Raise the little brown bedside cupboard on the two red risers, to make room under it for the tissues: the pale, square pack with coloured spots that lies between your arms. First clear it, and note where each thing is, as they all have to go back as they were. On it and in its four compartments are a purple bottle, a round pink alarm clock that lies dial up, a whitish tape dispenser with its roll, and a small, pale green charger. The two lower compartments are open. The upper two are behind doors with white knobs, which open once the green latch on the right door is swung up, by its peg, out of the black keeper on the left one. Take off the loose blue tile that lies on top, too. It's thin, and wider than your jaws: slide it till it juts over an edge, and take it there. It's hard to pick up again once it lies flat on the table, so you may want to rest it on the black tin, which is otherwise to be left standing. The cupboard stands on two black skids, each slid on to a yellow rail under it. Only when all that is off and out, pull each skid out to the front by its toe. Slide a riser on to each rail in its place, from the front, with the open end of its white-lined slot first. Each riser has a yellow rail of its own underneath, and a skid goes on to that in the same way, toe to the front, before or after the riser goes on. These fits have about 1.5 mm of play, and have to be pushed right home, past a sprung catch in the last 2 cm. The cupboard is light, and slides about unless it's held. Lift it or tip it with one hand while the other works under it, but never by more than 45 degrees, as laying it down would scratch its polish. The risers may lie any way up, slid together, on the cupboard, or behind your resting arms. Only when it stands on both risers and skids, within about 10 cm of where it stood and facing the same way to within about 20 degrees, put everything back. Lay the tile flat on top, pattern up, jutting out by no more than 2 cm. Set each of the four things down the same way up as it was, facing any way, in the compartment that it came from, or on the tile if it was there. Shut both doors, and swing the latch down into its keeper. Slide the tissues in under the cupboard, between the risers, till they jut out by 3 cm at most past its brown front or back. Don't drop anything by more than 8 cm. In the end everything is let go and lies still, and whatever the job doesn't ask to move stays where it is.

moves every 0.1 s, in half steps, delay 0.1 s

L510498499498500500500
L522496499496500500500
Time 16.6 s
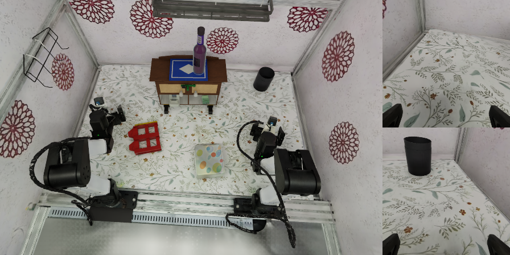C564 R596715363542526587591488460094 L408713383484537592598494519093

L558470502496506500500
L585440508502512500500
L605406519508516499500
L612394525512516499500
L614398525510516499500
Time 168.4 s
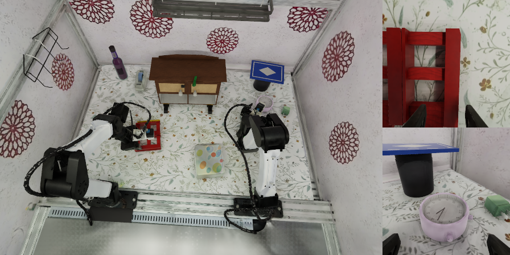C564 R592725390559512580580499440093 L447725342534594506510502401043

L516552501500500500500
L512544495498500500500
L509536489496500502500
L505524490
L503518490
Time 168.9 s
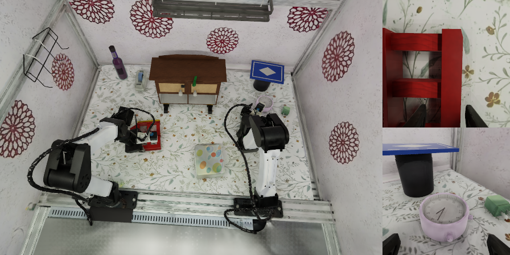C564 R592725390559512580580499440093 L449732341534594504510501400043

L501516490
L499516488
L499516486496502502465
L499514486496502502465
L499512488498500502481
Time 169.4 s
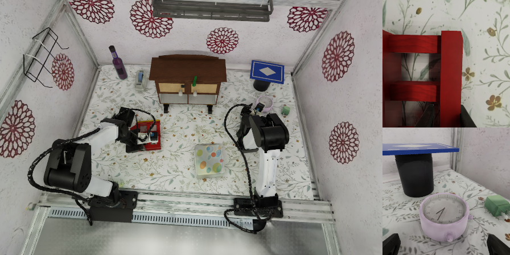C564 R592725390559512580580499440093 L450733341535594504510501401022

L497510492498500502491
L497510492498500502491
L497510492498500502491
L497502486494500502490
L497496478492500503490
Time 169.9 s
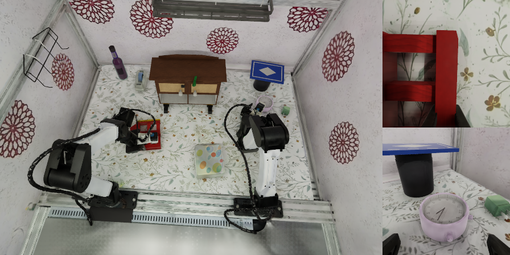C564 R592725390559512580580499440093 L450733341535594504510501401018

L497474478492500505490
L497452480492502503490
L497440490498500502490
L499434512506500500490
L501448518510500499490
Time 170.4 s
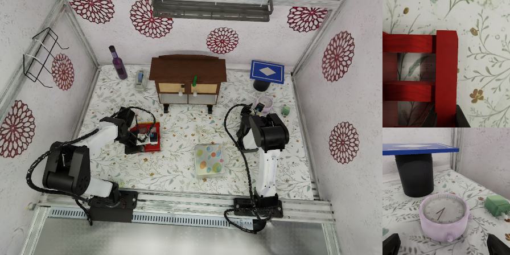C564 R592725390559512580580499440093 L449729338534594499510495401018

L501460520510500499490
L501470518510500499490
L501472518512500499490
L501472522514502499490
L502472524514502499490
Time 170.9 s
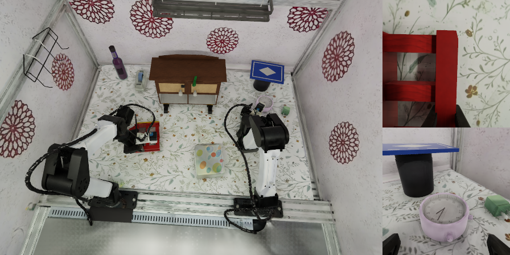C564 R592725390559512580580499440093 L449727337533594498510494401018

L501474522512502499490
L501484516508500499490
L498494506
hold
hold
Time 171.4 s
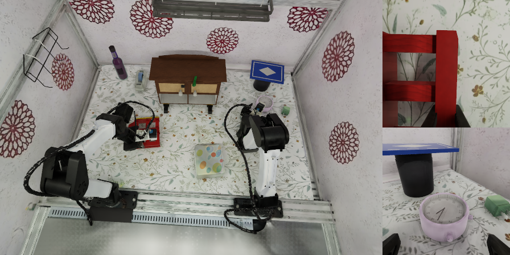C564 R592725390559512580580499440093 L450724340534594503510499401018

hold
L504490502495496492490
L510478501491490485490
L519450521484478471490
L527426538479466459490
L530410556475456452490
L532408558472452446490
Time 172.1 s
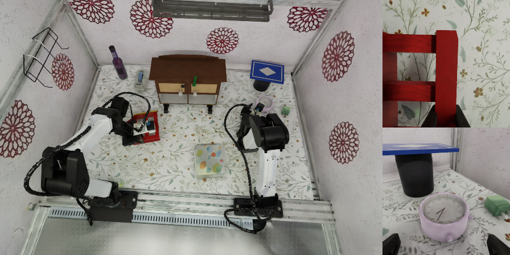C564 R592725390559512580580499440093 L450715345542590504520496402018

L532410558470452442490
L532410558468450440490
L532416560472450438490
L532422560474448434490
L530436554475446431490
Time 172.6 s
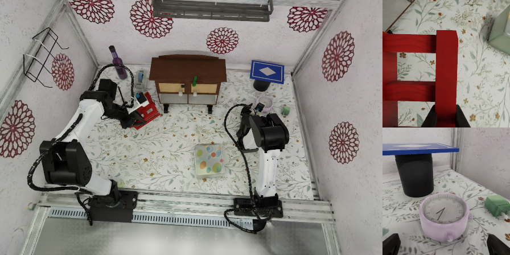C564 R592725390559512580580499440093 L453698359564576513545476414018

L526442554479446429490
R480496501498488500500 L523448549483446427490
R460492503496474500500 L521448541485448427490
R421484491490452499500 L518440537489448427490
R385470486488434499500 L516434537491448426490
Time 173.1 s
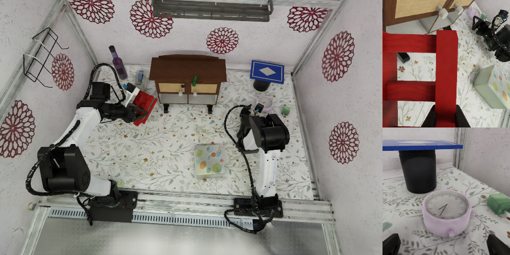C564 R590726389555514582583498445093 L456693365579554530559446441018

R356462477486420499500 L513432539491446426490
R346462474486412497500 L509428544493444428490
R347470466482410497460 L505426546493442426490
R347478460480410497460 L503426546493438426490
R349476458480412497470 L499430542493434428490
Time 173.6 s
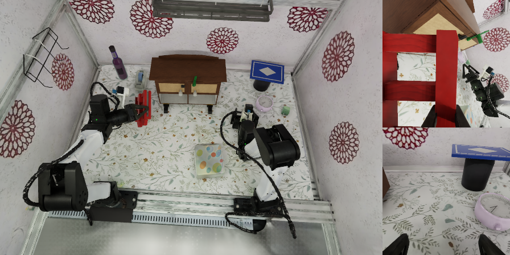C564 R567717384512521597599496489065 L457690369579530554550417473018

R353476454480414497490 L493432541495432430490
R359478453482426495495 L487434541496430432490
R361480455486438495500 L481436539498428432490
R353482458488450497500 L480440535498430434490
R349478460492460499500 L482444529498432434490
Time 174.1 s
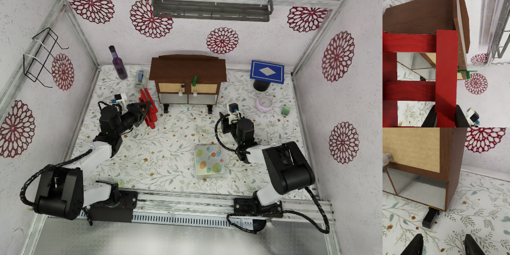C564 R541709376468528591594497534045 L460688373561517577524403502018

R347476458496468498500 L491446521503448448490
R347476458496474500500 L499450512505464460490
R351474460496478502500 L493458511510474473490
R351476464496480502500 L487462509513482481490
R353484464494482500500 L485462509515486485490
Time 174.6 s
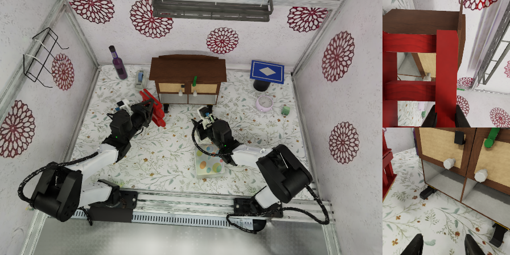C564 R510705367447530579583497556045 L463686374547512588503401512018

R351492464494480498500 L488462507515490487490
R378492470496484498500 L492462507515492489490
R402490478498488500500 L494464504515494489490
R447496491 L496466502515496491490
R474500502 L498470502514498493490
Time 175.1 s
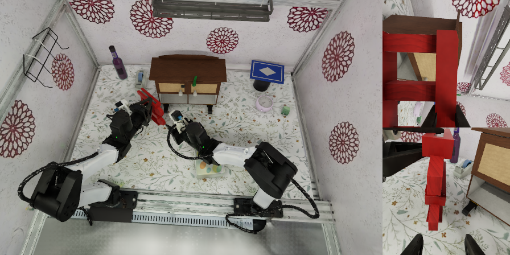C564 R481700358434530568572498570045 L462684375542510590499401511018

R490504505 L500478500512500495490
R492502507 L502488500508500497490
R490500507 L502496500
R490500507
R492500505 L500504500
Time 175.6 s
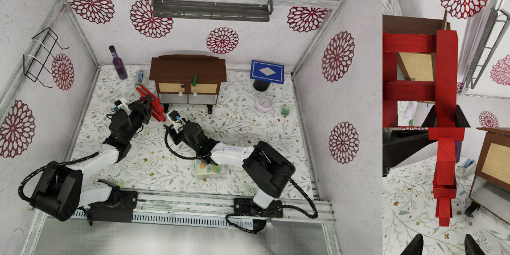C564 R479701358434531569572498570045 L462680375541503591496400505018

R494500500 L500504500
R496498500 L500504500
R496496500
hold
hold
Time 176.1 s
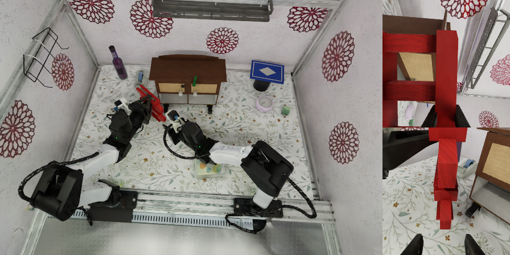C564 R479701358435531569572499569045 L462680375541503591496400505018

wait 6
R496502504
R491504511
R479508521498498500500
R472510528
R468510534
R470516532498496500500
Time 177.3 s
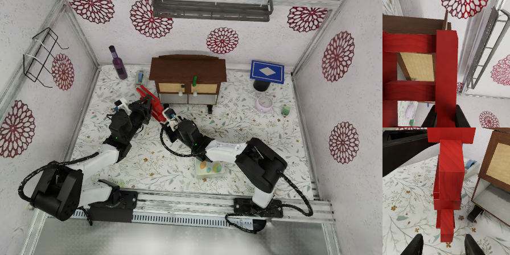C564 R475702362435532569572499569045 L462681375541503591496400505018

R478514528
R483512523
R495506516
R501504510
R504502506
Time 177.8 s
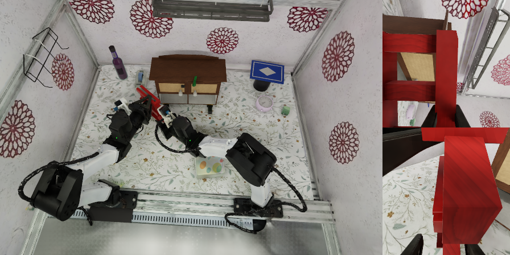C564 R469704366434532568571499570045 L462681375541504591496400506018

R506502506
R506502506498498500495
R506502506498498500495
R504502504498498498494
R502502500498498498494
R500502498498500498494
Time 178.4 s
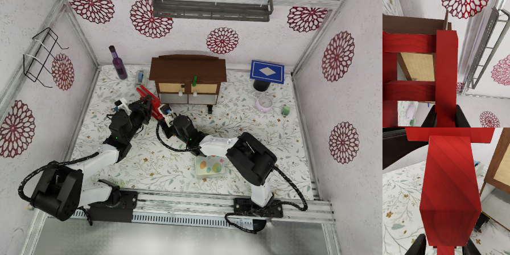C564 R470704366433532567571500570038 L462681375541504591496400506018

R500500498500500500494
R500498500500500500494
R500498500500500500494
R500498500500500500494
R500498500500500500494
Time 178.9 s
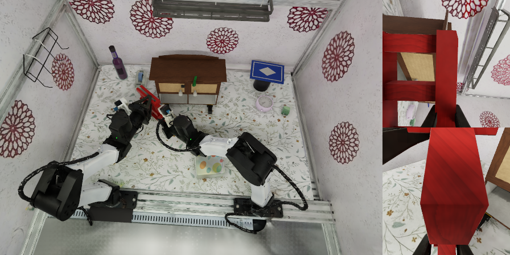C564 R470705366433533567571500571027 L462681375541504591496400506018

R500496500500500500494
R500496500500500500494
R500496500500500500494
R500496500500500502494
R500496500502500502494
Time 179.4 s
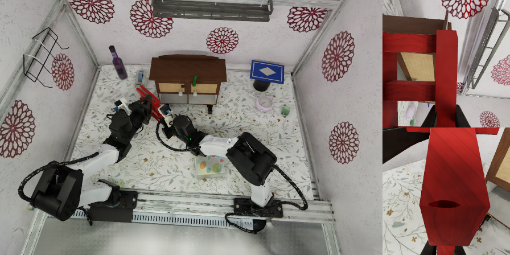C564 R470705366433533567571500571016 L462681375541504591496400506018

R500498500502500502495
R500498498500500502495
R500498498500500502495
R500498498500500502495
R500498498500500502507
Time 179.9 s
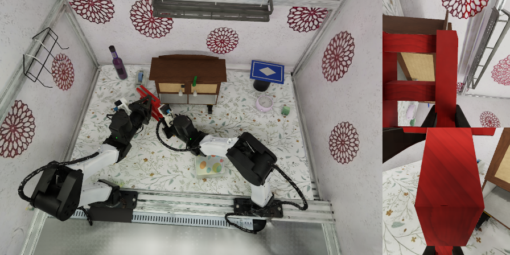C564 R470705366434533567571500571014 L462681375541504591497400506018

hold
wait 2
R502498498
R504498496
R508498493
R511496489
